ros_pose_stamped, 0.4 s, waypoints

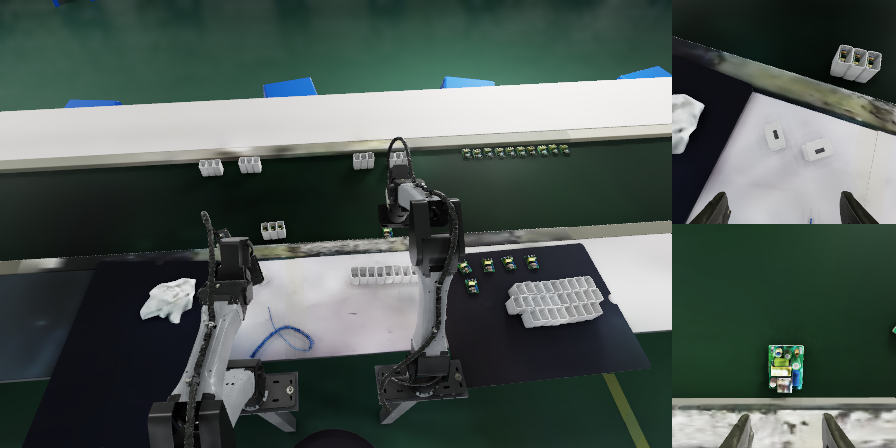R 463 -202 50, 24 2 -97, -1 -100 -2, 42. L 269 232 178, 62 22 -75, 33 -94 -1, 66. Camera -157 8 984, 56 -3 -83, -7 -100 -1
right_pose: {position: {x: 0.4631, y: -0.2025, z: 0.0499}, orientation: {x: -0.993, y: 0.008, z: -0.120, w: 0.011}}
right_gripper: {position: 0.0424}
left_pose: {position: {x: 0.2694, y: 0.2321, z: 0.1778}, orientation: {x: -0.923, y: -0.157, z: -0.346, w: 0.063}}
left_gripper: {position: 0.0662}

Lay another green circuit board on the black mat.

right_pose: {position: {x: 0.4740, y: -0.2009, z: 0.0347}, orientation: {x: -0.992, y: 0.019, z: -0.124, w: 0.000}}
left_pose: {position: {x: 0.2693, y: 0.2320, z: 0.1776}, orientation: {x: -0.923, y: -0.156, z: -0.346, w: 0.062}}
left_gripper: {position: 0.0670}
